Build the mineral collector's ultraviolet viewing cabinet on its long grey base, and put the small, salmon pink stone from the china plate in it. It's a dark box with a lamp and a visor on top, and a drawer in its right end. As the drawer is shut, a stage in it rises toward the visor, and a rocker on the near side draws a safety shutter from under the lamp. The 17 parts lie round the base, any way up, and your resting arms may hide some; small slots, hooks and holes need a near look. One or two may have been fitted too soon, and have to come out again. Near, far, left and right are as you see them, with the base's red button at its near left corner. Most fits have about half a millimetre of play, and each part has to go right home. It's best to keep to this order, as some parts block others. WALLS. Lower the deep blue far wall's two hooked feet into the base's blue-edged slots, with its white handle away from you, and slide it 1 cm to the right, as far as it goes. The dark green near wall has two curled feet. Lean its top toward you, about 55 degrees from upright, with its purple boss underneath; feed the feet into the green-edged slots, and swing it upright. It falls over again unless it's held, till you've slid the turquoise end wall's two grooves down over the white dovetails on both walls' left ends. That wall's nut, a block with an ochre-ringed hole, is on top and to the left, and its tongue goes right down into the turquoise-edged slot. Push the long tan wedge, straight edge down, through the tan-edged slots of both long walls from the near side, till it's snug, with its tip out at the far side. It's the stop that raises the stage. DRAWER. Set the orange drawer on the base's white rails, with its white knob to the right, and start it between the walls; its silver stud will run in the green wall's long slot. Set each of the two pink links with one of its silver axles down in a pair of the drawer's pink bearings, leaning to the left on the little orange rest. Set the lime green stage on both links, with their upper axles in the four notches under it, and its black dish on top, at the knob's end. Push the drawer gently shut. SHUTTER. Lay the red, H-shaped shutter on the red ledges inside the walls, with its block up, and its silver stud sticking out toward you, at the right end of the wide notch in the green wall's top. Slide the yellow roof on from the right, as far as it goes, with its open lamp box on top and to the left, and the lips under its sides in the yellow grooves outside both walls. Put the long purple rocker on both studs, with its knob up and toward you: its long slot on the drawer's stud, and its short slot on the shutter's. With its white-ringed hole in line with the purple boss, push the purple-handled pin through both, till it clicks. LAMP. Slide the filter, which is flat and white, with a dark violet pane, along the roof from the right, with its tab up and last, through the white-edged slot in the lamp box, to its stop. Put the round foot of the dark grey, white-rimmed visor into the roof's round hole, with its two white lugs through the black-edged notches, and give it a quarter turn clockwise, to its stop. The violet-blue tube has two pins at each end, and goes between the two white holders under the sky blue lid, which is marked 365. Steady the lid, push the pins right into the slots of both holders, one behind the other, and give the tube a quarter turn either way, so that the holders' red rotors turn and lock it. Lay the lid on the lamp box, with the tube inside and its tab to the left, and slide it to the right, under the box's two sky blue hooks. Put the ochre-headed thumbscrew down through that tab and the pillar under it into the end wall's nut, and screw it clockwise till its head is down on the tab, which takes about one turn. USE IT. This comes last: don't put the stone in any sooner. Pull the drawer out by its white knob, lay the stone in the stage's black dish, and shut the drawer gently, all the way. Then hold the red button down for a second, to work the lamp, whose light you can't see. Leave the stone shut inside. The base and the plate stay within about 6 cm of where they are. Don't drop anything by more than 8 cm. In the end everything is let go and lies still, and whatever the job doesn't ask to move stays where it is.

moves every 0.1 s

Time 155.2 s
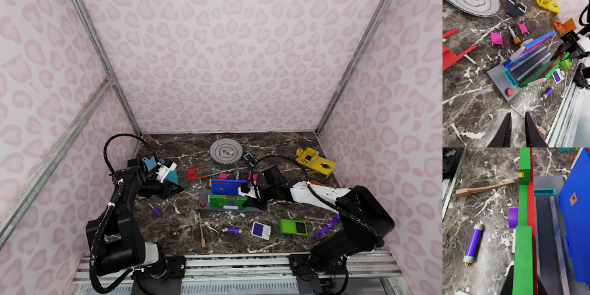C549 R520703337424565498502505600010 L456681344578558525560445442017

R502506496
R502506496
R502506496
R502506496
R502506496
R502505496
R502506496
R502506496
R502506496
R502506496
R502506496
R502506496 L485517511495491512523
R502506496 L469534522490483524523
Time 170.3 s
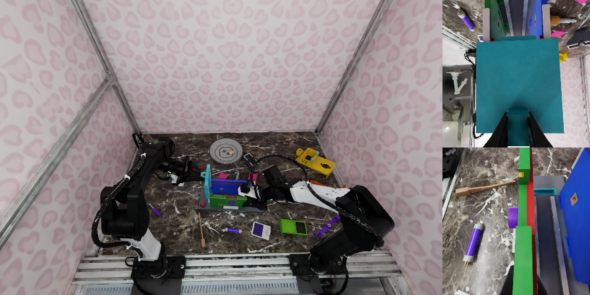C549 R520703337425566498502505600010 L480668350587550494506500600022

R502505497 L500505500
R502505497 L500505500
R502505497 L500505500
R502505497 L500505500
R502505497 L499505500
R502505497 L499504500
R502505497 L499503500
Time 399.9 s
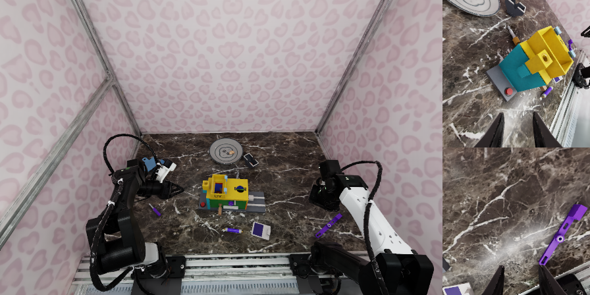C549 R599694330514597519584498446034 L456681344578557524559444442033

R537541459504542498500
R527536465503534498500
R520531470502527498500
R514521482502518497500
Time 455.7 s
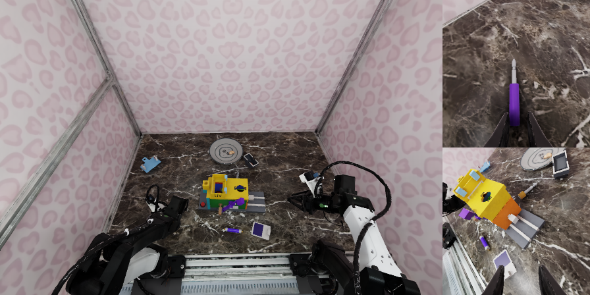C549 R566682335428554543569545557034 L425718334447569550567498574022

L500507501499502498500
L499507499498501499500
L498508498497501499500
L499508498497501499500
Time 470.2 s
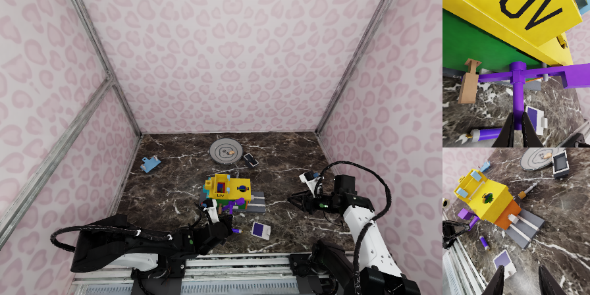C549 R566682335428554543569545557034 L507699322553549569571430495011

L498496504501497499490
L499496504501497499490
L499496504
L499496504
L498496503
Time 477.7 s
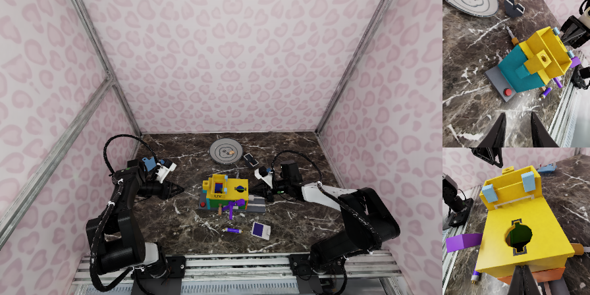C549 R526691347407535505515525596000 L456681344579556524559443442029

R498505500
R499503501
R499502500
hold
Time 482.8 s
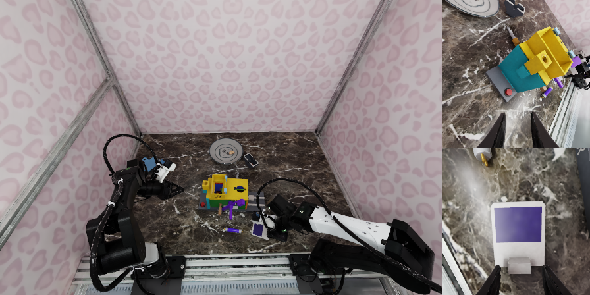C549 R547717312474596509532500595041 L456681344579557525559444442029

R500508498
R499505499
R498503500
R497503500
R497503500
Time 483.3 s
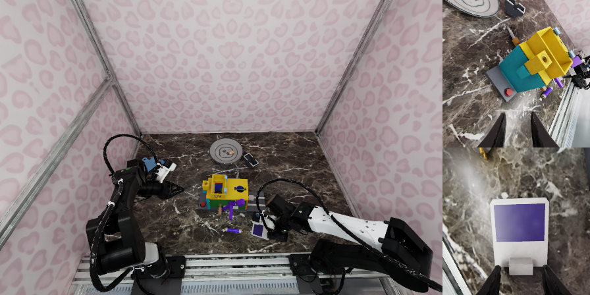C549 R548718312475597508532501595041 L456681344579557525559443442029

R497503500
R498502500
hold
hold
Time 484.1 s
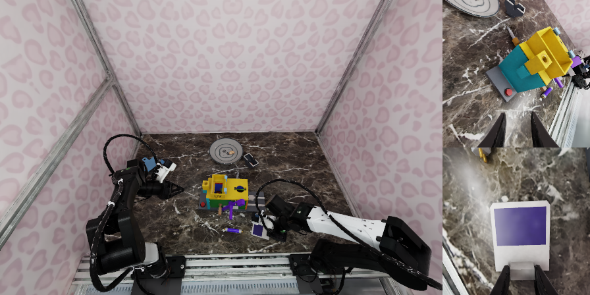C549 R547719312474596508532501595023 L456681344579557525559443442029

R501501499500500499478
R501500499500500499478
hold
hold
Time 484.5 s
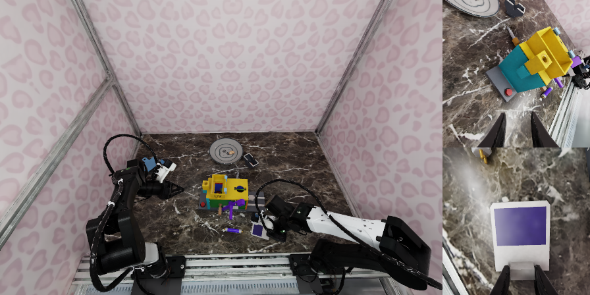C549 R547719312474596508532501595023 L456681344579557525559443442029

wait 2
R511494491496500495490
R520487483492500491490
R521471482491500490490
R518458484492500492490
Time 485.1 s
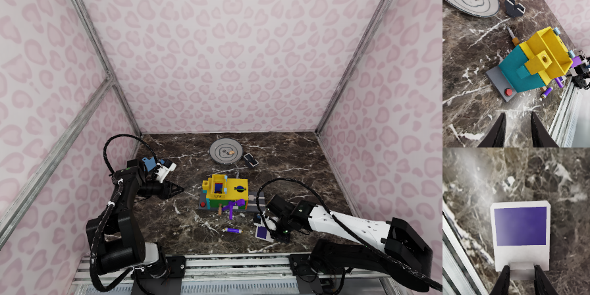C549 R551715309482598502533504595023 L456681344579557525559443442029

R508437492495500495490
R503425495497499497490
R494415502500495501490
R489412507503490505490
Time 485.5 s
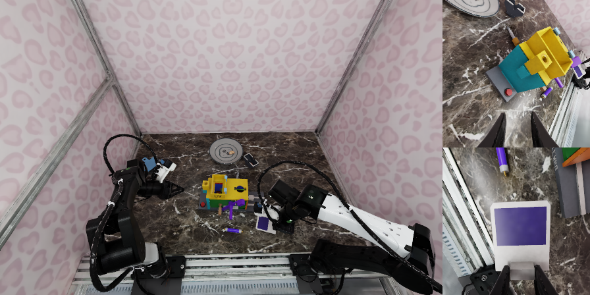C549 R548690312480598504531502595023 L456681344579557525559443442029

R472424528505486507490
R456437548506483508490
R449468561504483505490
R448491566502483504490
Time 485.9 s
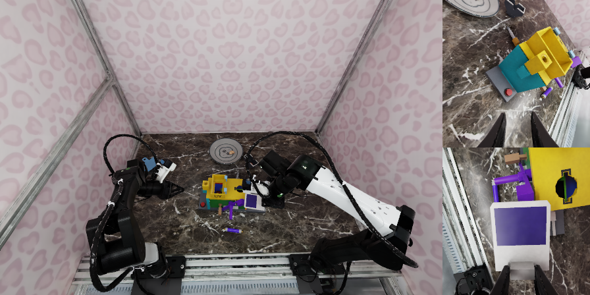C549 R534673327476597506519498598023 L456681344579557525559443442029

R455506563502486504490
R457508564503489507490
R465511551504492507490
R472515537503495507490
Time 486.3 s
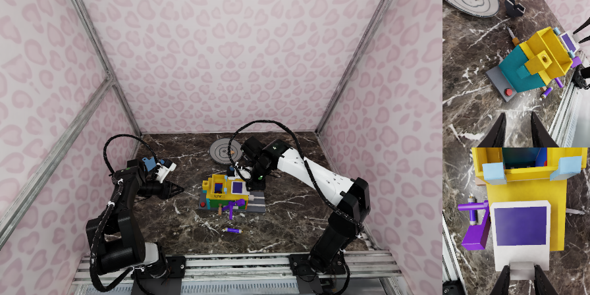C549 R524680345477597504511499599023 L456681344579557525559443442029

R482514517501496505490
R489511505499496504490
R492506501499497504490
R494504499499497504490
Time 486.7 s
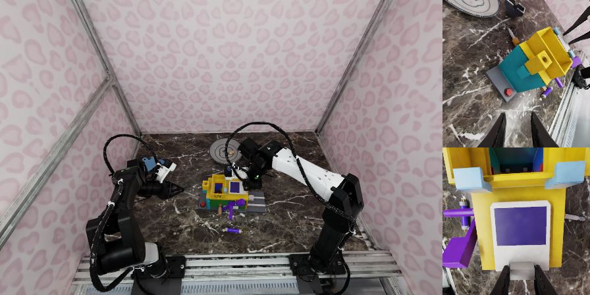C549 R522684347477597503510499600023 L456681344579557525559443442029

R494501500499498504490
R494499501499498504490
R494498501499498504490
R494499501499498504490
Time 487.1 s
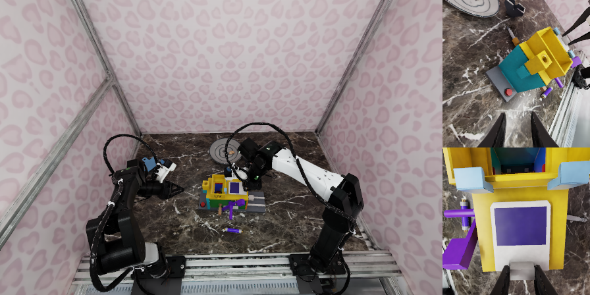C549 R522685347476597503509500600023 L456681344579557525559444442029

R495499501499498503490
R496499501
R498499501
R499498502
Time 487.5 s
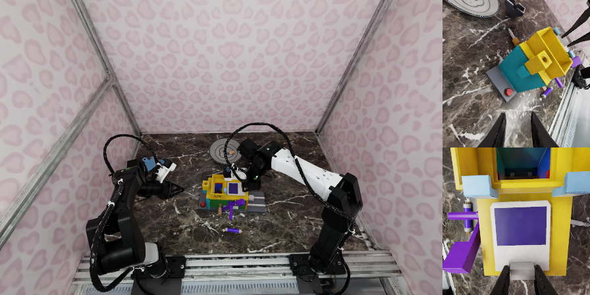C549 R520685347474597501507501600023 L456681344579557525559444442029

R499497502
R499497502
R500498502
hold
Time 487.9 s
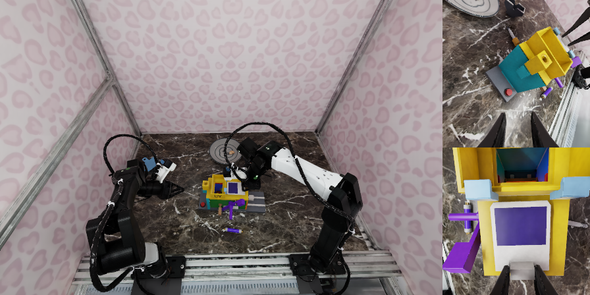C549 R520685347473596501507501600023 L456681344579557525559444442029

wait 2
R500501501501501500490
R500502501
R500503501
R501503500
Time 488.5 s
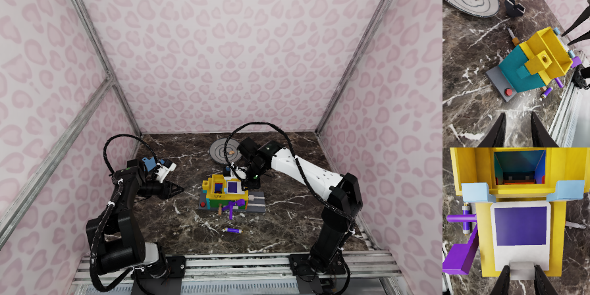C549 R520684348473596502507500600023 L456681344579557525559444442029

R502503499
R502503499
R502503499
R502503499
R502503499
R502503498
R502503498
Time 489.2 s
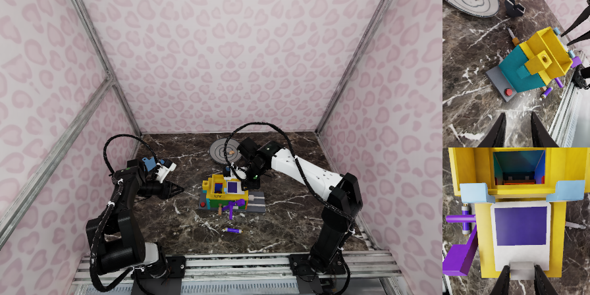C549 R520685348473596502507500600023 L456681344579557525559444442029

R502502499
hold
hold
hold
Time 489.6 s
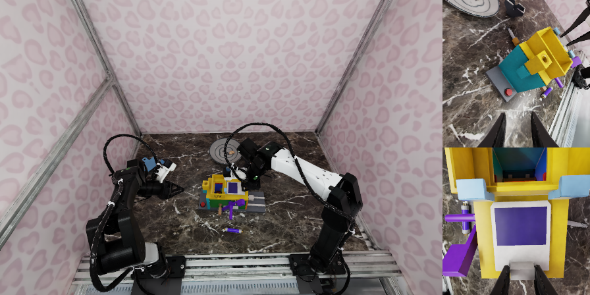C549 R520685348473596502508500600023 L456681344579557525559444442029

R499501500
R498502500
R499502500
hold
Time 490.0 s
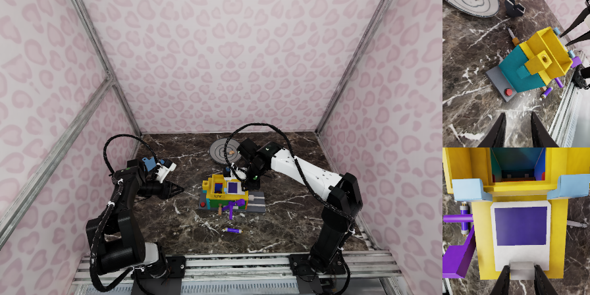C549 R520686348473596502508500600023 L456681344579557525559444442029

R498501500
R497500500500501500490
R494500500
R492500500
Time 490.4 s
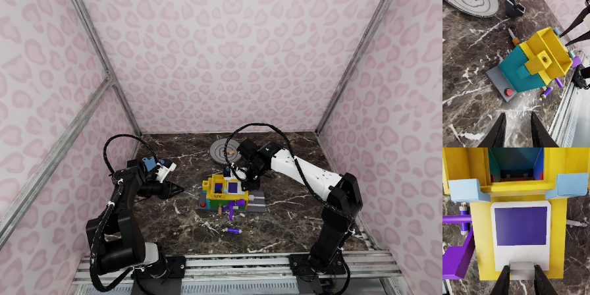C549 R520686348474596503509500600023 L456681344579557525559444442029

R489500500
R487499501
R487499502
R488499502
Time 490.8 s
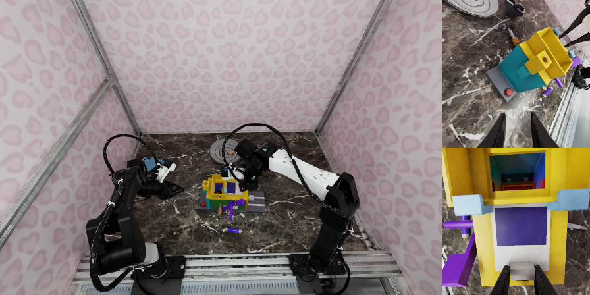C549 R518686348474596503510500600023 L456681344579557525559444442029

R491499501
R493499501
R493499501
R493499501
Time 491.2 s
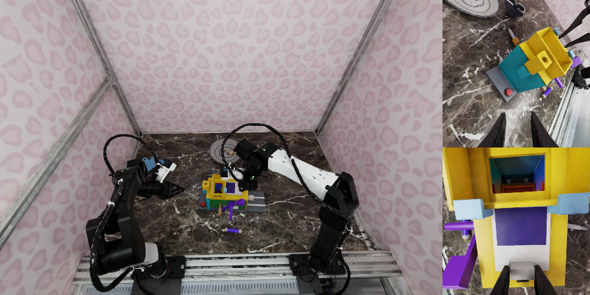C549 R517686348474597503510500599023 L456681344579557525559444442029

R493499502
R494499502
R494500501
R494500501
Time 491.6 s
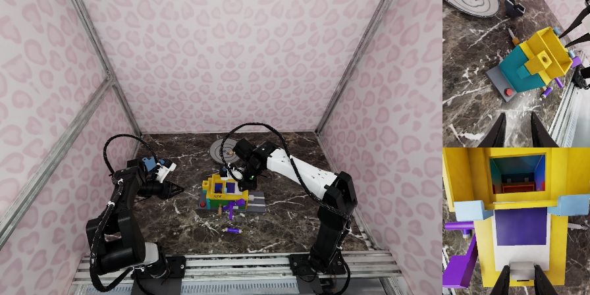C549 R517686348475597502510500600023 L456681344579557525559444442029

R494500502
R494500502
R497499502
R502499501
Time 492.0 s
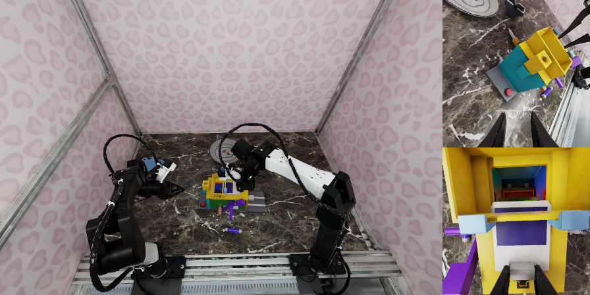C549 R515686348474596503509500600023 L456681344579557525559444442029

R503499500
R502499500
R502499500
R502499500
R502499500
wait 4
R501499499500499500514
R501500499500499500511
R501499499500499500509
R502500498
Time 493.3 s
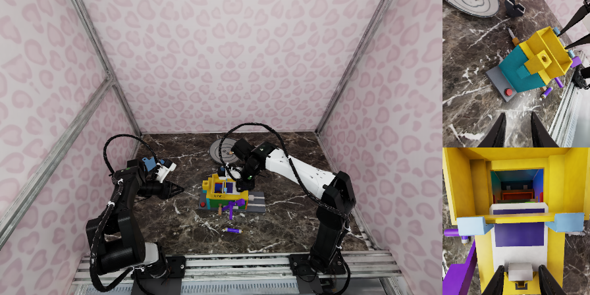C549 R515686349473596503509499600034 L456681344579557525559444442029

R503500497
R503500497
R503500497
R502500497
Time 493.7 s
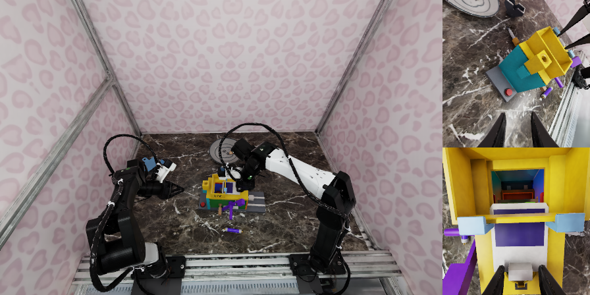C549 R515686348473596503508499600033 L456681344579557525559444442029

R502500498
R502500498
R502500498
R501500498
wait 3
R504491495498499500500
R508482489495497500500
R504462503502497512500
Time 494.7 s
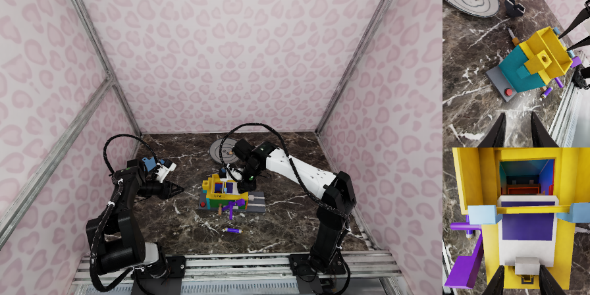C549 R516685346474597499507503600033 L456681344579557525559444442029

R498443520511498525500
R506466517510501521500
R512497506505502513500
R510524494498500503467
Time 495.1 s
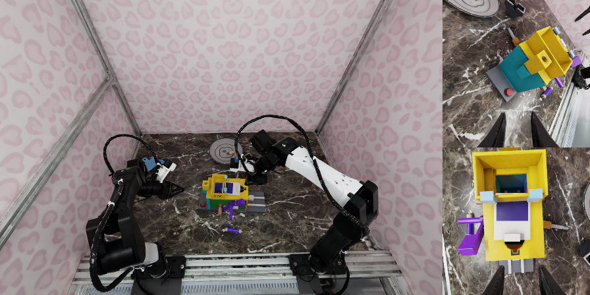C549 R523676349459591506510498599024 L456681344579557525559444442029

R503531493495499499467
R496516501499499501486
R493505505
R488506509503499504500
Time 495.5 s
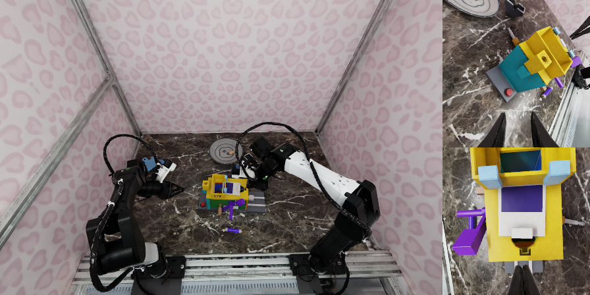C549 R524682346461592503510501599000 L456681344579557525559444442029

R484509511504500504500
R485514507502499503500
R487516503500499501500
R489513502
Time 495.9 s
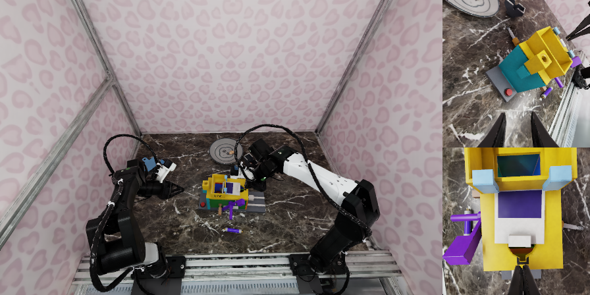C549 R522684347459591504509499600000 L456681344579557525559444442029

R491511502
R492509503
R493509503
R491509503
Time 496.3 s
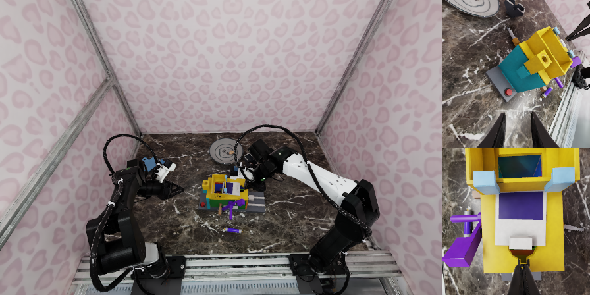C549 R522684347459591504509499600000 L456681344579557525559444442029

R488509504498501500500
R485508504
R484504505
R481500506
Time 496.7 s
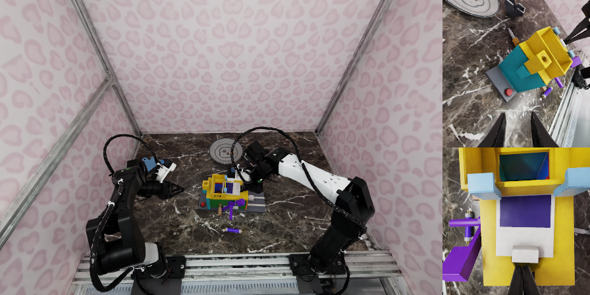C549 R519687346460592502509502600000 L456681344579557525559444442029

R478497508
R477497509
R477498509
R478499509
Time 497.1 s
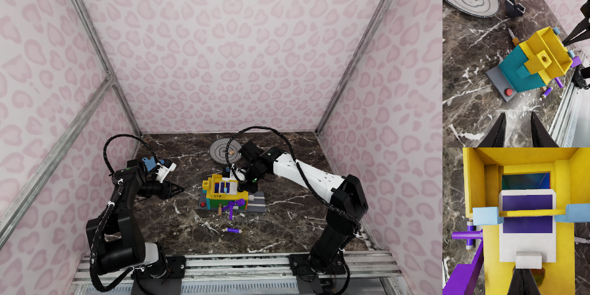C549 R515687346460591501508502600000 L456681344579557525559444442029

R479498509
R480497510503501501500
R480497510503501502500
R484497510503501502500
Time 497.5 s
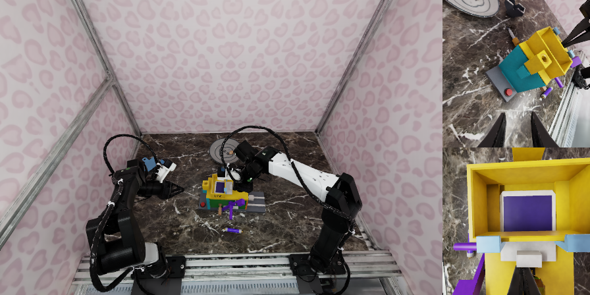C549 R509686347459591501507502600000 L456681344579557525559444442029

R487498509503501502500
R490498509503501502500
R491498508503501502500
R492498508
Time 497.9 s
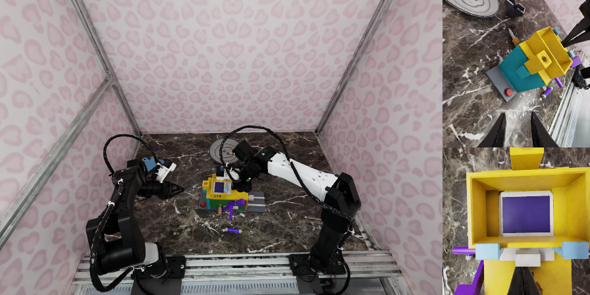C549 R508686347458591502508502600000 L456681344579557525559444442029

R493499507
R493499507
R493499506
R494499506
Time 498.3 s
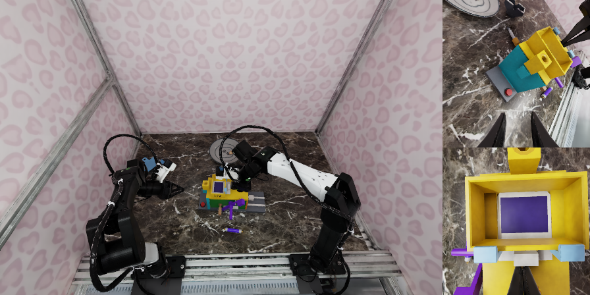C549 R508686348457590503508501600000 L456681344579557525559444442029

R495500505
R495499504
R495498503
R495497502
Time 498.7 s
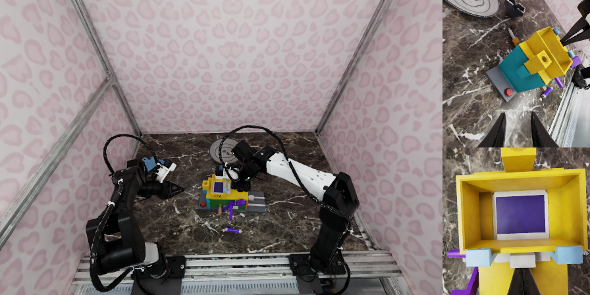C549 R508687348458591503509500600000 L456681344579557525559444442029

R496497502
R496497501
R496497501
R496497501
R496497501
R496497501
R496497502
R496498501
R497498501
R497498501
R497498501
R497498501
R497498501
R497498501
R497498501
R497498501
R505500497499499499500
R513502492496498496500
R516495494497499497500
R519488496498500498500
R520486497499501499500
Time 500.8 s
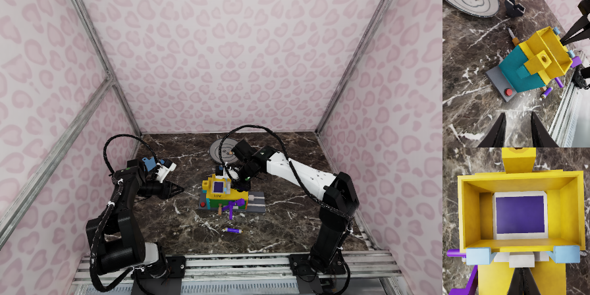C549 R508686349458590504508500600000 L456681344579557525559444442029

R520484498
R520487496
R523493493497502495500
R537502490490509487540
